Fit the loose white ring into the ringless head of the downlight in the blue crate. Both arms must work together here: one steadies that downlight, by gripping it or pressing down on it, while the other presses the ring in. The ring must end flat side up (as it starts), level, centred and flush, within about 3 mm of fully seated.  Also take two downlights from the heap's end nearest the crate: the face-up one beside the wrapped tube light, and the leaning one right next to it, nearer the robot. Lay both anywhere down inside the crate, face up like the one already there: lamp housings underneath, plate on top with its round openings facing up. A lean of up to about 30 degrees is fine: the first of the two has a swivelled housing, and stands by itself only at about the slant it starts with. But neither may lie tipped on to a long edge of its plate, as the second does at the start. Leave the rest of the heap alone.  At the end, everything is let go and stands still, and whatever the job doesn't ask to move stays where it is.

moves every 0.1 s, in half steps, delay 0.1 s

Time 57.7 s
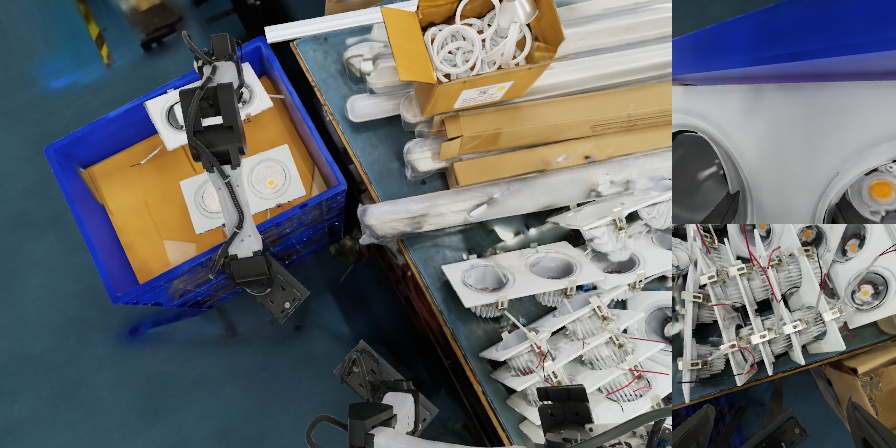C579 R591684211549587509518500402091 L415780387447584510577543547060

L500530479490498499500
L501534472487498499500
L502538470487498499500
L516510466487500499500
L530484466487498499500
L548448452486506495500
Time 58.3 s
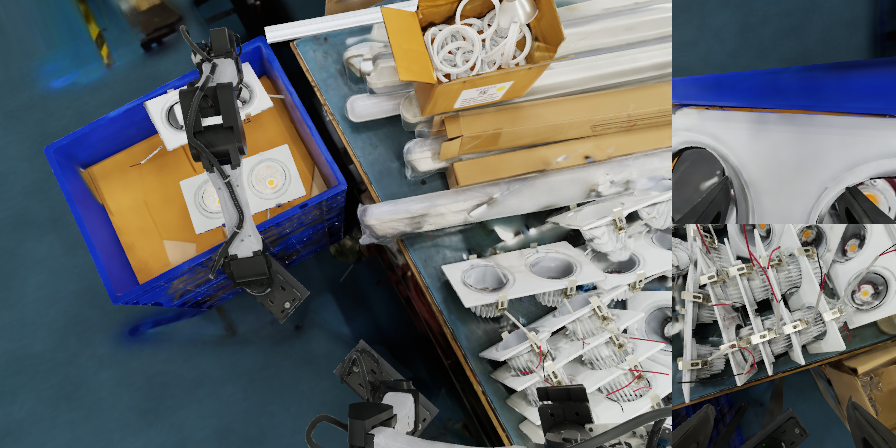C579 R591684211549587509518500402091 L415778388447584511577542548071

L564410452491512492500
L572394443492524485500
L575406425486534477500
L575430406476544473500
L577444400471548469500
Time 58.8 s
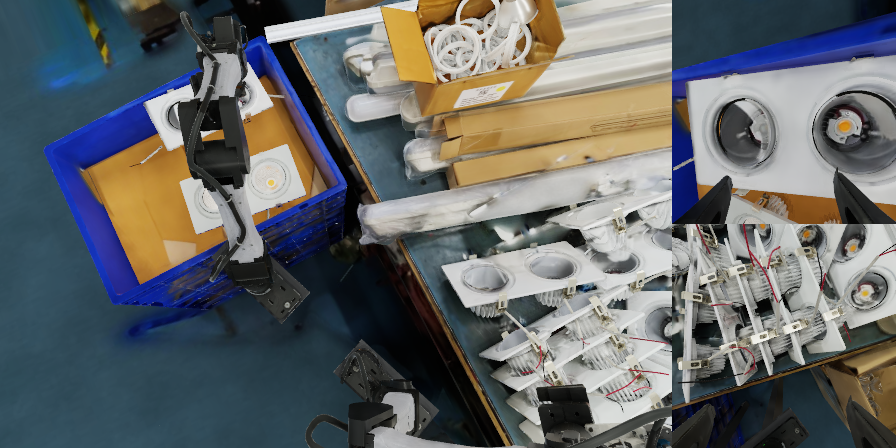C579 R591684211549587509518500402091 L425757381453587514584539538071

L583448403471552469500
L588448404474554469500
L588464412478552473509
L586478418483548477509
L583494418482546481500
